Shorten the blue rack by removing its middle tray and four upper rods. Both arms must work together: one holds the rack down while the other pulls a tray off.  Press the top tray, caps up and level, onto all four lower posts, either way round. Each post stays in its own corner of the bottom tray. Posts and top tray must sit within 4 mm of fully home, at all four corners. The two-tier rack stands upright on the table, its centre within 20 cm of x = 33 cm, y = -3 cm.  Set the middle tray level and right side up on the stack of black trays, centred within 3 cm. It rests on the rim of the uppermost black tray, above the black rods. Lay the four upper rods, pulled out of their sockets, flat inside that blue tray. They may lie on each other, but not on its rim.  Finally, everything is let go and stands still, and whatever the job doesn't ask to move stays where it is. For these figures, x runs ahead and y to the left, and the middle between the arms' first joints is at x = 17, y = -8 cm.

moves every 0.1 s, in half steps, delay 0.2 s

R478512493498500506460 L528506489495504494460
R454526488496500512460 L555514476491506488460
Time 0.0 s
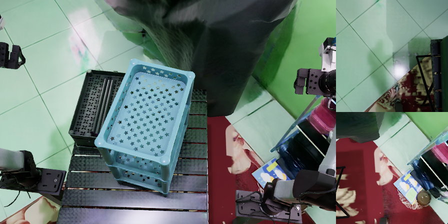C561 R604670366506588548599500488095 L382669388504588548599501489094

R451526486496500512465 L559514474490506487460
R440524483498502513485 L565516463485504484474
R439522482500504517492 L569512457484502481484
R428530479497504520500 L581516448481504479500
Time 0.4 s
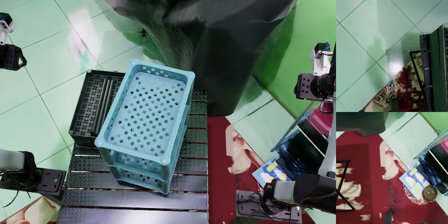C561 R599674365501590544599504490045 L389672387509589544599498484040

R446522485500506517500 L564512453484502481500
R443522486499506519500 L560510452481500481500
R438524486500506520500 L566510452481500481500
R427530481498504523500 L578514445478502479500
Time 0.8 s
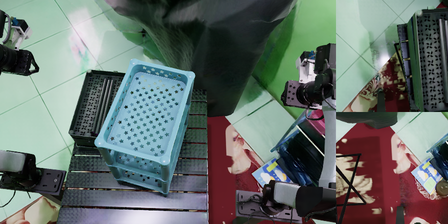C561 R589679362495591542599510490041 L401674382518591537597490479031

R441522486499504519500 L563512452481500481500
R441520486499506522500 L558508451481500481500
R436524485499504522500 L564506450480500483500
R427532478497504525500 L576508444477504481500
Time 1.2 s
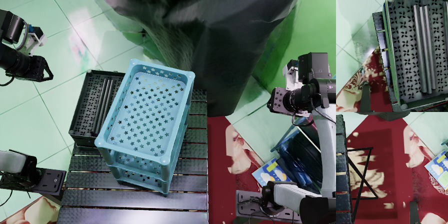C561 R580685359488591539598517489041 L412676377526592529595481476031

R442520484497504520500 L558508451480500483500
R442520484498506523500 L556510454479500485500
R439522485498506523500 L563508452477500483500
R426532475495502526500 L578506448477504483500
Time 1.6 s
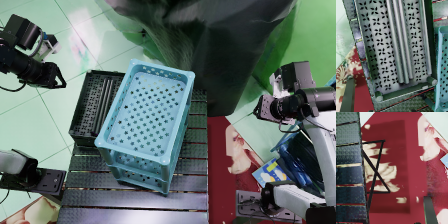C561 R571690355481591537596525489041 L423678370533592520592472474031

R440520483496504522500 L561506461479500485500
R441518486498504523500 L560508462478500486500
R436520485498504523500 L565510459477500488500
R426528475495502526500 L577510450475504487500
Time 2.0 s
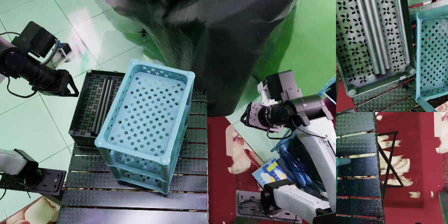C561 R562695352472590533594533488041 L433679364540591511589464472031

R441520482496504522500 L561508458480500487500
R442518484497506525500 L559506461478498489500
R437518484497506525500 L564506458477500488500
R426526475494502528500 L575506449475504487500
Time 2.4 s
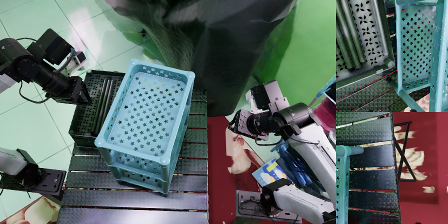C561 R552701348464588530591541488041 L443680357545589501586457472031

R441516482495502524500 L561504458478502489500
R439516482494504525500 L555504463480500490500
R431516479494504528500 L553502465480498490500
R421524469493502530500 L556504462480500490500
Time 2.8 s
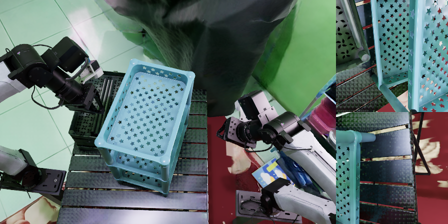C561 R544706343457586527587548486041 L453681351549587492583451473031

R419524468492502531500 L540504470484500495500
R425518474495504531500 L522502484488498496500
R430510481496506529500 L508500493491496498500
R441502486497506528500 L502498494493498500500
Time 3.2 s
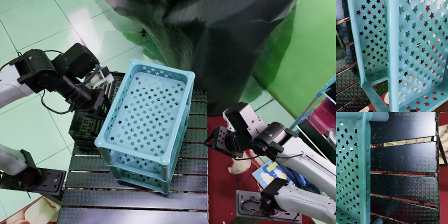C561 R532714337447582521581557485041 L460682346552584486581446475031

R455494494498506523500 L500500493493498500500
R464496495499504519500 L500500493494500501500
R466496492500502517500 L499502494
R468500489499500514500 L498502496
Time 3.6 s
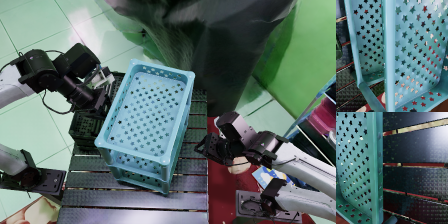C561 R526716334440578520576563482041 L461682346553584486580445477031

R473500490498502513500
R475500494499502512500
R478500493497502510500
R479502492498500509500
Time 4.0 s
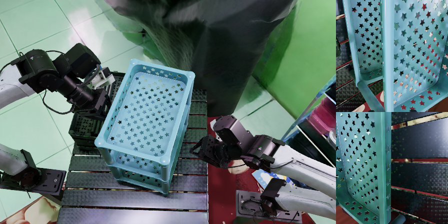C561 R523716332436575519572567481041 L461682345553583484580445477031

R482502494498500509500
R485500497500500507500
R490498497
R491498498
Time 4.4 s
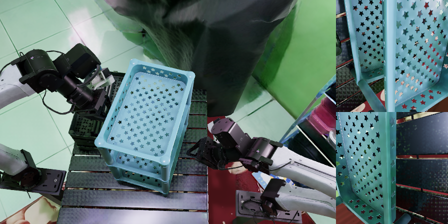C561 R520717331434573519570569480041 L461682345552584484581445478031

R494498498
R494500498
R495500496
hold
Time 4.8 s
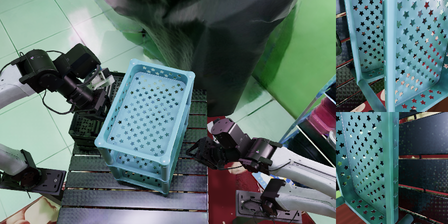C561 R520717331433572519569570480041 L461682345552584484581445478031

hold
hold
hold
R486514505 L513518500
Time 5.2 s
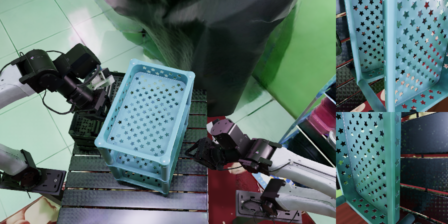C561 R519717331432571519568570480041 L461682345552584484581445478031

R473528510 L524538498
R462540511 L535556496
R458536516 L537558500
R467516518506502505500 L532538507504496495500
R469506522507504508500 L528530509506496495500
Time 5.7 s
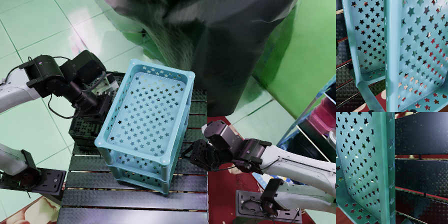C561 R516723331434573516571568479041 L463688343551584482581446478031

R470506520508504506500 L527526507506496495500
R475508517506504505500 L521522505505498496500
R480510513505504504500 L520522507505496496500
R485506514505504504500 L517520507504496498500
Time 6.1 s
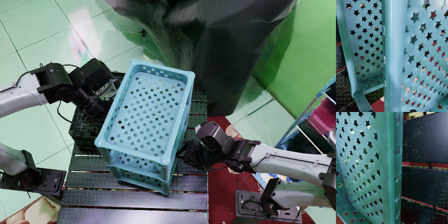C561 R511726332433572516569569480041 L467693343552584482581445478031

R486506512 L516522505
R490506510 L514518505
R490506510 L508514506
R490508510 L505510506
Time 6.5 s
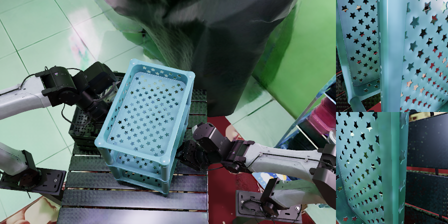C561 R509728333432571517568570480041 L469695342553583482580444478031

R489512512 L504508505
R493508510 L502510504
R496502509 L502510504
R497498508 L500508503
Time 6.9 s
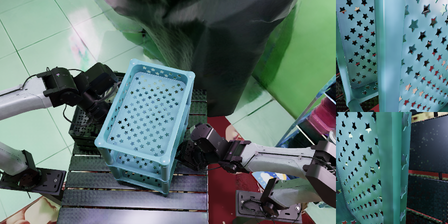C561 R507730334432571517568570480041 L470696343553583483580444479031

R498498506 L500502503
R501500506
R501500506
R500500503
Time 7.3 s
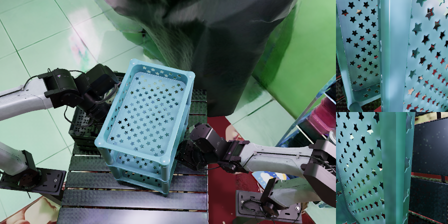C561 R507730334432571518568571481041 L470697343553583484580445478031

R500500503
hold
hold
hold
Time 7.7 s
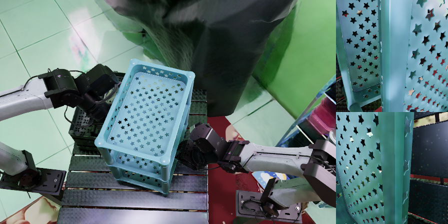C561 R507730335432571519568571480041 L470697343553583484580445478031

R499500502500500500460 L500500500500502500469
R499498502500500500460 L500500500500502500469
R499498502500500500483 L498500499500500500489
R497498500500500500490 L497500500500500500489
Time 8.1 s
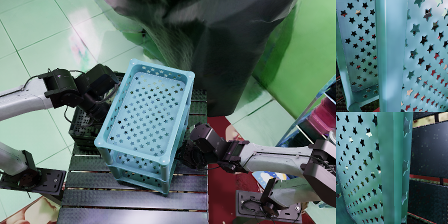C561 R507730335432571519568570480014 L470697343553583484580444478012

R499498502500500500490 L497502500500500500489
R499498502500500500490
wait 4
L498490499
L500480497500500497490
L500480497
L501472498498500496490
L501466498499500494490
L501462498498502493490
L502456497499502492490
L504452498497502490490
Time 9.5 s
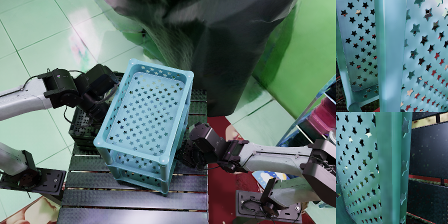C561 R506730335432571519568570481011 L469697343553583484580445478012

L507448498498502489490
R503502500 L508446499498502486490
R506504499 L510450497498502486490
R506506499 L511452498498502486490
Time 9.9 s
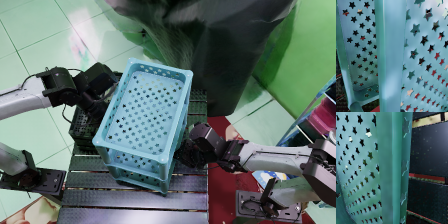C561 R506729335431570518568571481011 L469696343552584484581446479012

R507506500 L512452497498502486490
R507506500 L512452497498502486490
R507506500 L512452497498502486490
R506506499 L512454497498502486490
R508508499 L514456498499502484490
